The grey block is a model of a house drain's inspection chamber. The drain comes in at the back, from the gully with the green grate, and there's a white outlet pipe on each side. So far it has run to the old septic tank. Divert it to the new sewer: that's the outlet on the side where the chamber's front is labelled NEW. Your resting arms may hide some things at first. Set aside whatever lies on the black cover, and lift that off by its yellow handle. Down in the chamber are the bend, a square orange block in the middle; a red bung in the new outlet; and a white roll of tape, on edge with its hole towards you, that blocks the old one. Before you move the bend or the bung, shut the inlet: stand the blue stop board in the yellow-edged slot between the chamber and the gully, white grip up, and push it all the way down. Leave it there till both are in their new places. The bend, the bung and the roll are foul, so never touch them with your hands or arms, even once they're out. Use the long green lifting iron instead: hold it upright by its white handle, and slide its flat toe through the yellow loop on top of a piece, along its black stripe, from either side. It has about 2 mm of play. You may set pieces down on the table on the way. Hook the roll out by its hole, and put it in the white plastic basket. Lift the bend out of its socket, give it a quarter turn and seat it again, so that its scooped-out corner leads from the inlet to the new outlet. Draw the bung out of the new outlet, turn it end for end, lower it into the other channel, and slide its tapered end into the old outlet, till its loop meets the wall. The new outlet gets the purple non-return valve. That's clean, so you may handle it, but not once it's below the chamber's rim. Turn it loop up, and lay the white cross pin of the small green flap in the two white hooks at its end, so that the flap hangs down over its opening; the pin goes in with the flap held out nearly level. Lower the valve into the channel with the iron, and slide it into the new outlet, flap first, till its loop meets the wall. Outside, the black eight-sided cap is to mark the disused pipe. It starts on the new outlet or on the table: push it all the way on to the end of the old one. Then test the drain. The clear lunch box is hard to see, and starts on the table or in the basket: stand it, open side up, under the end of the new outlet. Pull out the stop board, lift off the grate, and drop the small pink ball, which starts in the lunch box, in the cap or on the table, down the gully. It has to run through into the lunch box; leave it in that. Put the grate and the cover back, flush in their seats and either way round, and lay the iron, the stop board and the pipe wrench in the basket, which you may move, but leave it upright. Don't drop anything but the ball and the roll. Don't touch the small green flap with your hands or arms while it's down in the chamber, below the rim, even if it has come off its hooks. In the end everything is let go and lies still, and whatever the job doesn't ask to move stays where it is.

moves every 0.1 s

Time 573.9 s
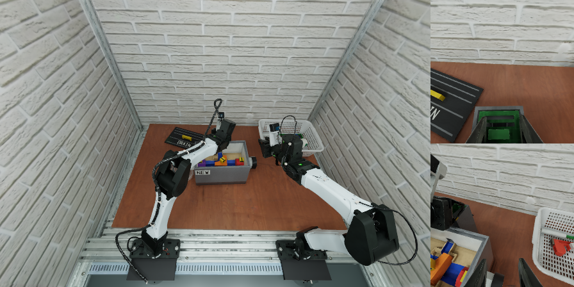C550 R560653386468533589594500534036 L512671419499549587600499502036

L494438482502500498500
L492424480504501497500
L487416492508502494500
L482416503510504492500
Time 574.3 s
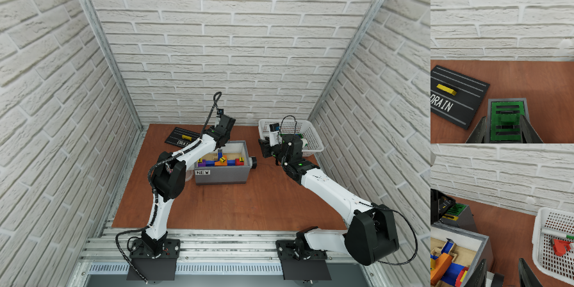C550 R560653386468533589594500534036 L510663415499553585600502501036

L478423511511505491500
L474431515511506493500
L475431517513507493540
L481424517517509492540
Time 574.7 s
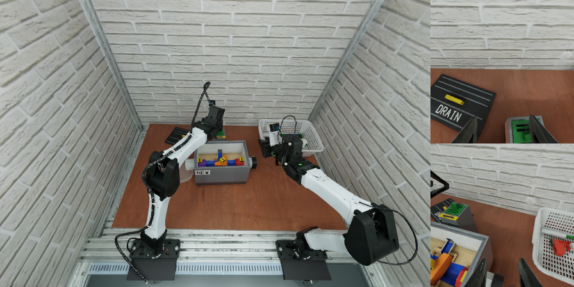C550 R560653386468533589594500534036 L501656421503553585600498498066

L481427517518510492534
L479432516518510494514
L478455519514510496507
L479477522510511498500
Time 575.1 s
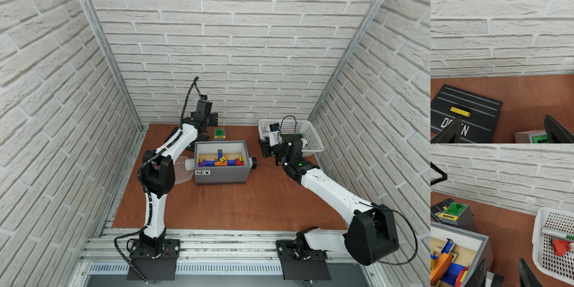C550 R560653386468533589594500534036 L492653427509551586600497491089

L480484521510511499500
L482490520510511499500
L484496520510511500500
L485497520510511500500
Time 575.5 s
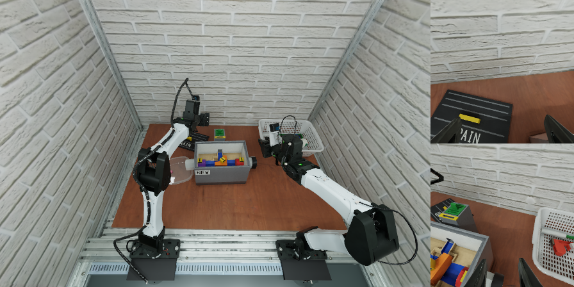C550 R560653386468533589594500534036 L482659432515552584599497485089

L485498519511510499500
L486497518511509499500
L487498517511509499500
L488498517511509500500
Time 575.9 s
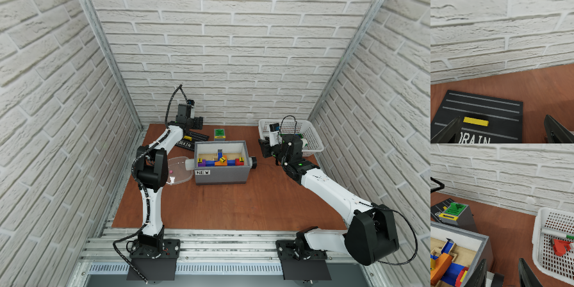C550 R560653386468533589594500534036 L475669436519554582598498479089

L488501515511508500500
L487503514511508500500
L486505513511508500500
L486506512511508500500
